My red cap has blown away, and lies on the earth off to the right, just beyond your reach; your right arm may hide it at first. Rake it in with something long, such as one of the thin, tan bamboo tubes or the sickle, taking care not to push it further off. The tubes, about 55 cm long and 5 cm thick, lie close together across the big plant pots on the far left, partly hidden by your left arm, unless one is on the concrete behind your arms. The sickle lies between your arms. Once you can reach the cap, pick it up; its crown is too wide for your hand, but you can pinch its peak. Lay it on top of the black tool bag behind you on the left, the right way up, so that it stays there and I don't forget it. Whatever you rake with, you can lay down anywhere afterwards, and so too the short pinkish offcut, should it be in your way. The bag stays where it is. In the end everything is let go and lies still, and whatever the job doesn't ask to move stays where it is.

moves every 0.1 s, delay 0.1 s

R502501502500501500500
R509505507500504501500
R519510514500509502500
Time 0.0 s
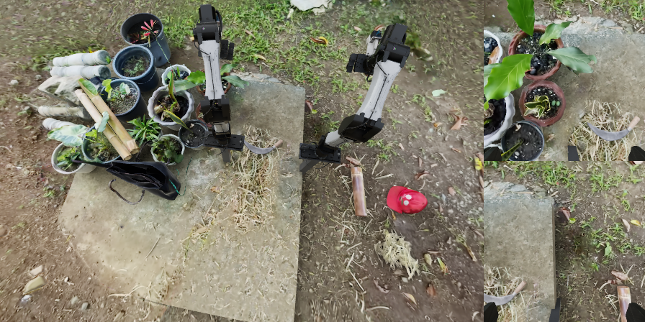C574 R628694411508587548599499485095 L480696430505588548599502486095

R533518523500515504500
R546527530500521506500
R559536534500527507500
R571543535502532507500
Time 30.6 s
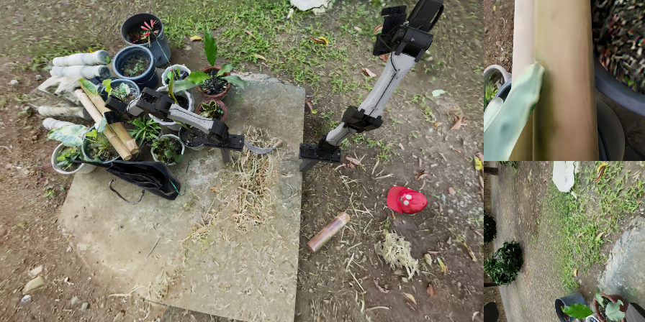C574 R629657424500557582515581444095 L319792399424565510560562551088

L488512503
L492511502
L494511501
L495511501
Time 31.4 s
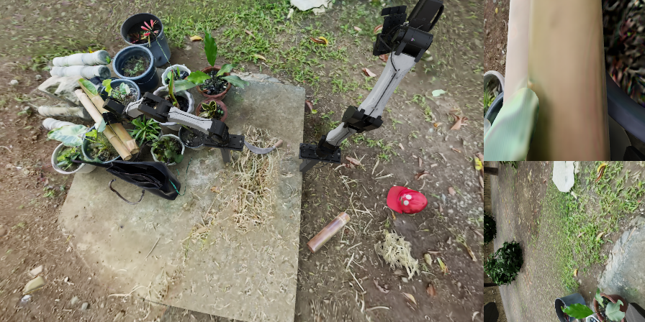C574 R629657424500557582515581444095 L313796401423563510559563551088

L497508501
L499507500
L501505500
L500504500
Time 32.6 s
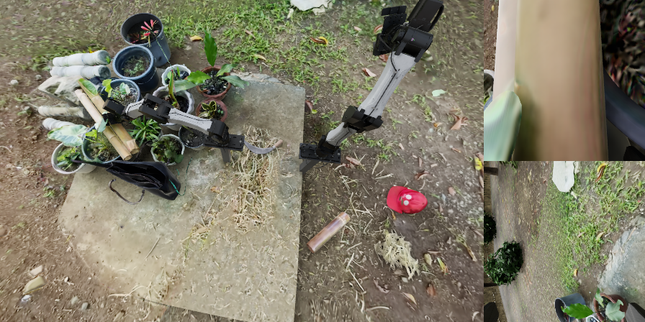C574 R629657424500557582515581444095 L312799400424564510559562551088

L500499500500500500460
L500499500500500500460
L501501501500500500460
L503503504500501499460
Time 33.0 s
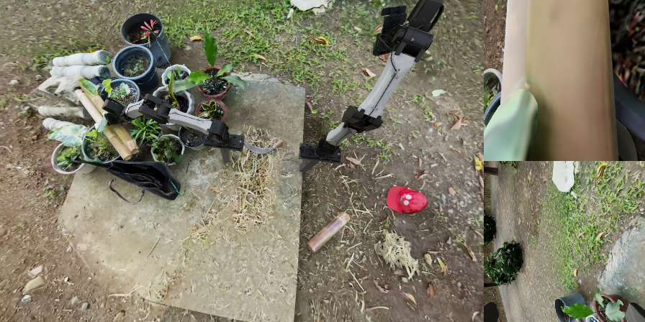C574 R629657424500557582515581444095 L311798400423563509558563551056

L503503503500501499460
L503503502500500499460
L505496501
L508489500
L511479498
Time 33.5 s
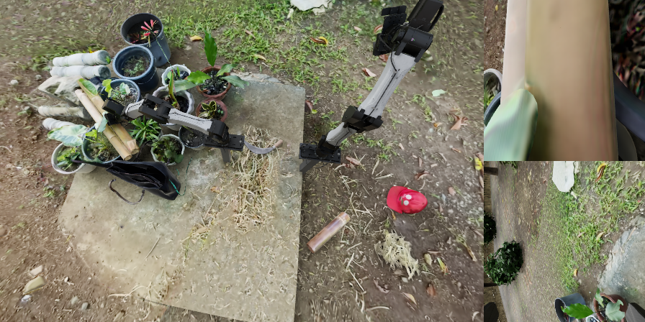C574 R629657424500557582515581444095 L312798400423563509558564551056

L514468497
L516454497
L515441498
L514426501500501503490
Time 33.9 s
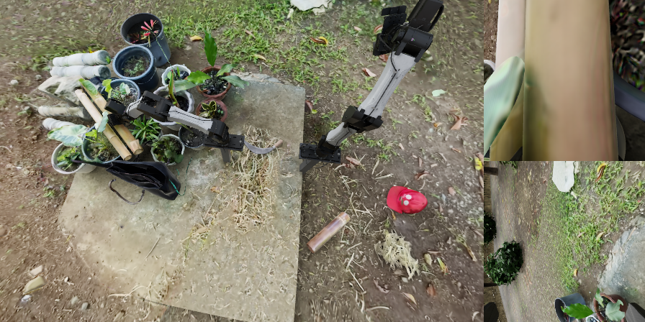C574 R629657424500557582515581444095 L318797398427567508561560552056

L504430504501502506490
L501419507501502509490
L492426509503502512490
L487430510504501513490
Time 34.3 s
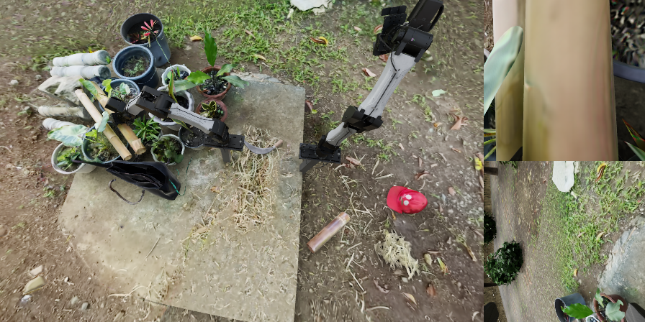C574 R629657424500557582515581444095 L327792395433574506566556549056

L490417514504502515490
L487419514505501516490
L485421514505501516490
L477426514506501518490
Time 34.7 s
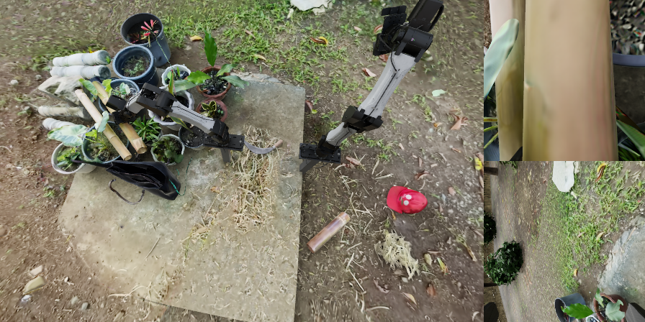C574 R629657424500557582515581444095 L331788395436576506569555548056

L475431512506500518490
L474433510506500518490
L473431511506500519490
L473433510506500519490
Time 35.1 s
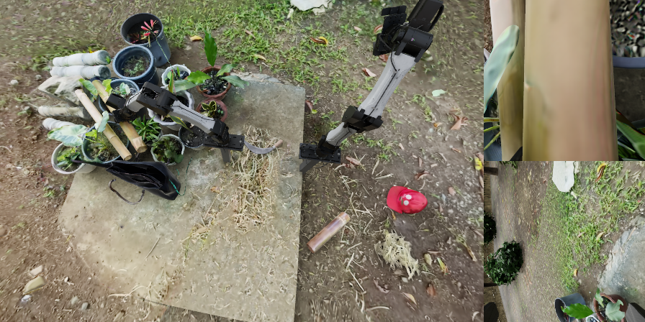C574 R629657424500557582515581444095 L332787396436576506569555547056

L486421511506500517490
L502415513505501515490
L518416514504502511490
L526422515503502508490
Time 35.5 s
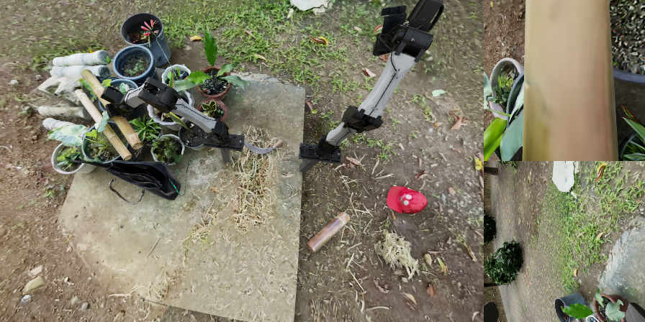C574 R629657424500557582515581444095 L331768398428569509564560548056

L530432513502502504490
L534442509
L537449505500500499490
L538452504
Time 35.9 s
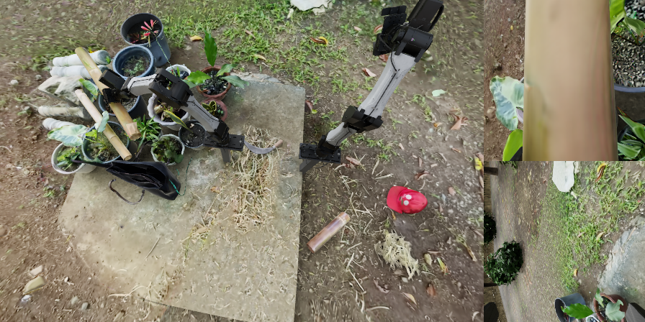C574 R629657424500557582515581444095 L341743404424563514562563546056

L538451504500500498490
L534454504
L531458504
L525467503501499498490
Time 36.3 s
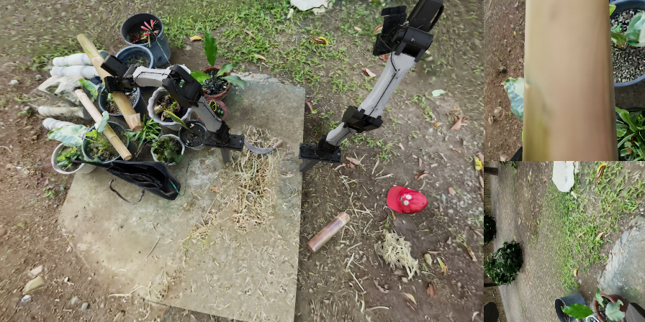C574 R629657424500557582515581444095 L353725406424563516563564545056

L520473502
L509482500
L501486499
L495487500502497503490
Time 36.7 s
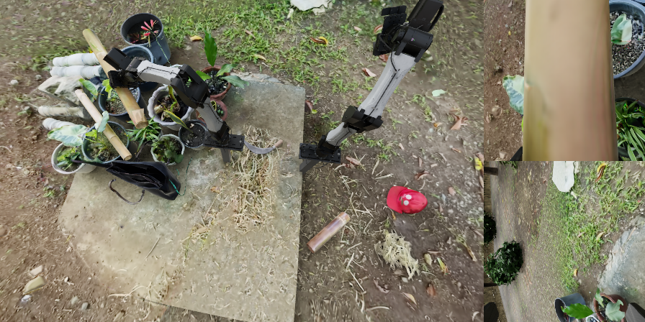C574 R629657424500557582515581444095 L361720407427567517566561543056

L493486500502497504490
L492485501502498504490
L492485501503498504490
L493486502503498504490
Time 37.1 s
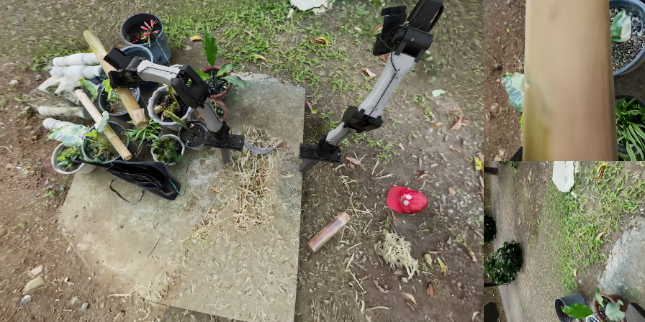C574 R629657424500557582515581444095 L361720407428567516566561543056

L494491502502499503490
L496496501
L497498501
L497498501
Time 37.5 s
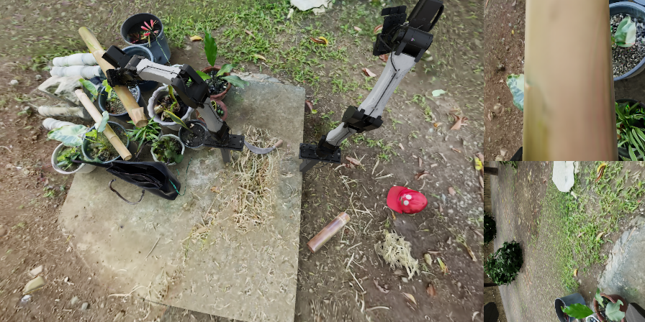C574 R629657424500557582515581444095 L360717407426566516565562545056

L497498501
L497499501
L498500501
hold
L499502500
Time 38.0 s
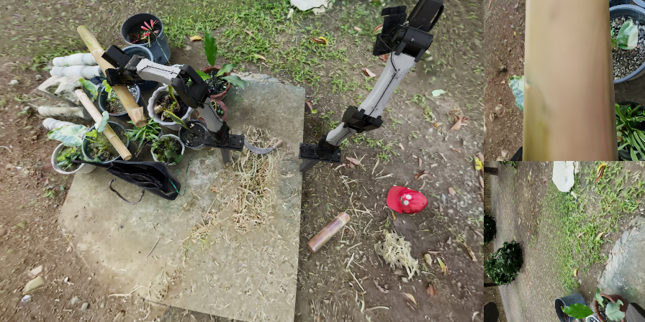C574 R629657424500557582515581444095 L360716407425564516564562545056

L500503500
L500503500
L500503500
L500503500
L500503500
L500502500
L500502499
L500503499
L500502500
L501502505500501500490
L503502518501505501490
L507502538503510503490
L514502564505517505490
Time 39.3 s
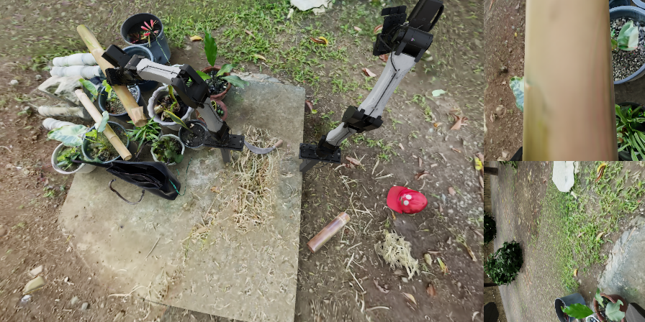C574 R629657424500557582515581444095 L360716408425564516563563545056

L524503590507524507490
L537506610509531508490
L554510623510537508490
L572511629512541509490
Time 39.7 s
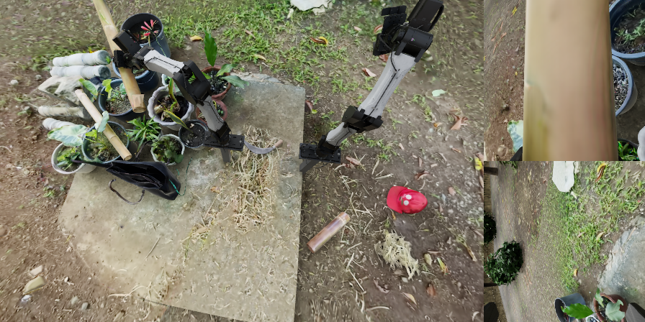C574 R629657424500557582515581444095 L368711436425554539566567534056

L554512589509530506490
L568506590511532507490
L587500594513535509490
L618496604517541511490
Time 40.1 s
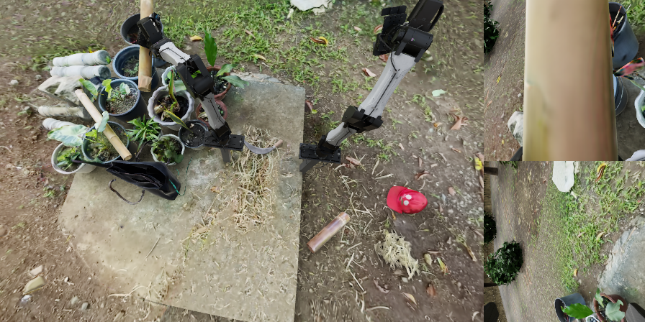C574 R629657424500557582515581444095 L390712470442544569570570515056

L599500580514535508490
L622499576515540507490
L637495563518542508490
L595497541515529506490
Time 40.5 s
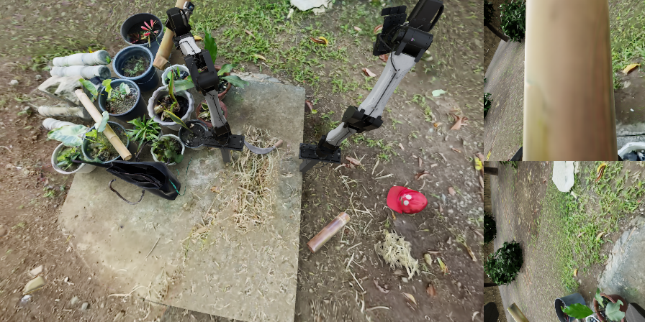C574 R629657424500557582515581444095 L428709498472528592566575498056

L622496535516535506490
L647494524518540507490
L610497513515530505490
L631498502517535505490
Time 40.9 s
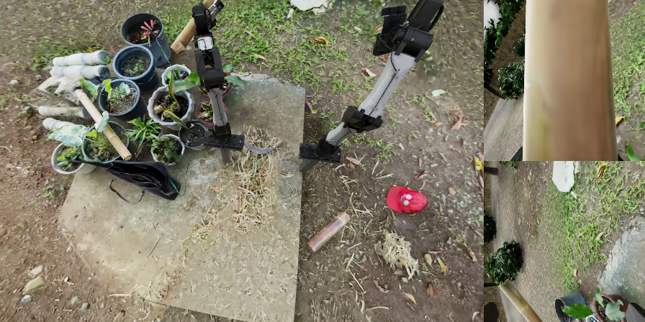C574 R629657424500557582515581444095 L468706510504512599559580488056

L642498487519538505490
L652497471521540504490
L611502473515530503490
L608501461515531502490
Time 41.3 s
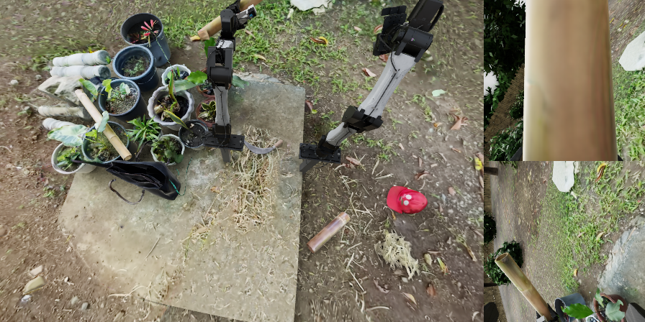C574 R629657424500557582515581444095 L507702509536497593550585484056

L598500452516529502490
L593503446516527500490
L591509440514527501490
L581513441512525501490
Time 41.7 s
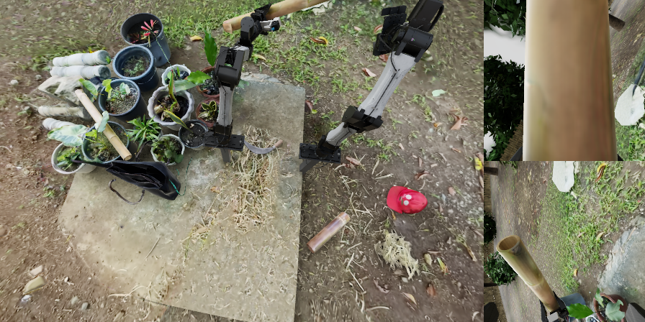C574 R629657424500557582515581444095 L547697493567480571543589485056

L558514452509519501490
L531515471504511501490
L508518490500504501490
L497522501496499501490
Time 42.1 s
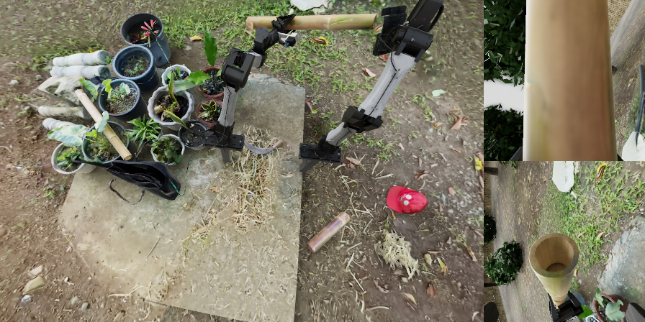C574 R629657424500557582515581444095 L568695477581471550540591488056

L496526504494498502490
L496529506492498502490
L497530506491498503490
L497531507491498503490
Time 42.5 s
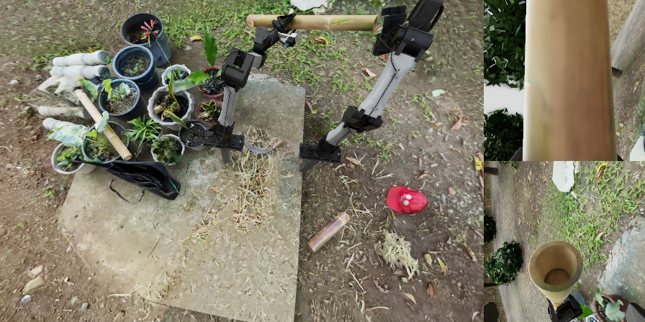C574 R629657424500557582515581444095 L568693475582468548541591491056

L497528507492498503490
L497520506493498502490
L498510504496499501490
L499501502
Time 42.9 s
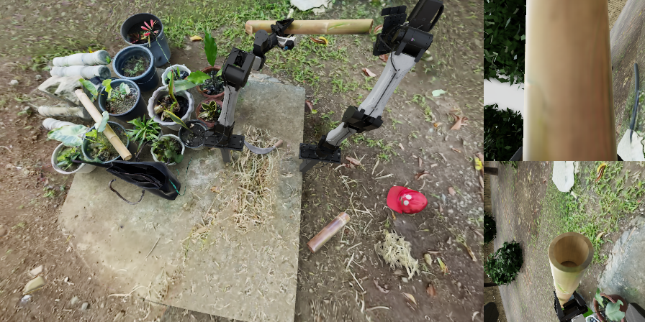C574 R629657424500557582515581444095 L568700476582474551538591486056

L500497501
L500497500
L500497500
L500496500
L500497500
L500497500
L500497500
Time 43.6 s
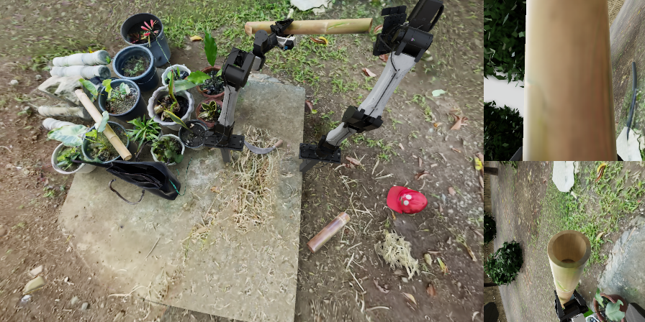C574 R629657424500557582515581444095 L567701477582475552538591485056

L500497500
L500496500
L500497500
L500497500
L500497500
L500497500
L500497500
L501497500
L501497500
L501497500
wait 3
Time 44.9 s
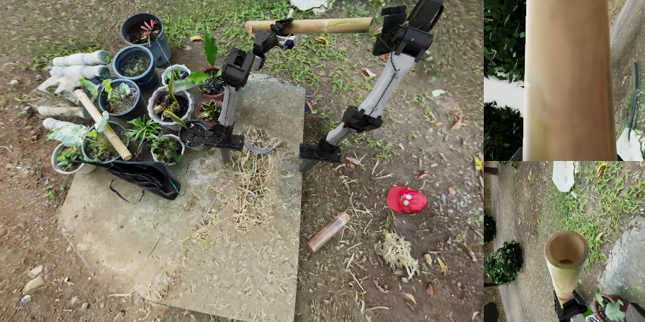C574 R629657424500557582515581444095 L567700477582474551538591485056

hold
R495508509
R490516518501501500500
R486522528501502499500
R488518533504504498500
R493510534507505497500
